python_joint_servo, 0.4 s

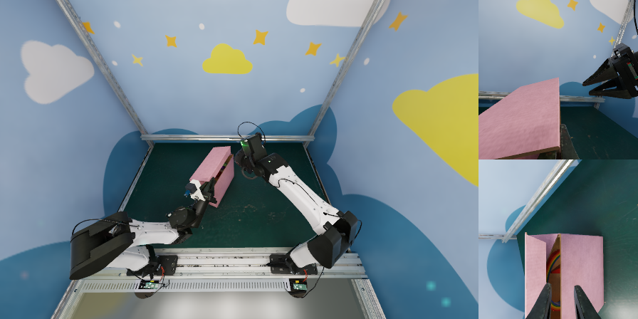R joints 34 90 89 -40 2 66, 380 -66 272, 65 37 -66, -30 -68 -67, 21. L joints -57 87 23 82 -35 -4, 286 52 247, 91 -33 25, -39 -89 24, 3. Camera -52 -56 800, 63 -2 -78, -1 -100 2
right.servo_j([0.594, 1.577, 1.549, -0.699, 0.043, 1.152])
right.gripper.move(0.021)
left.servo_j([-0.990, 1.527, 0.397, 1.439, -0.605, -0.074])
left.gripper.move(0.003)

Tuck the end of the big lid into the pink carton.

right.servo_j([0.680, 1.738, 1.744, -0.742, 0.136, 1.198])
right.gripper.move(0.022)
left.servo_j([-0.990, 1.537, 0.388, 1.422, -0.610, -0.057])
left.gripper.move(0.000)
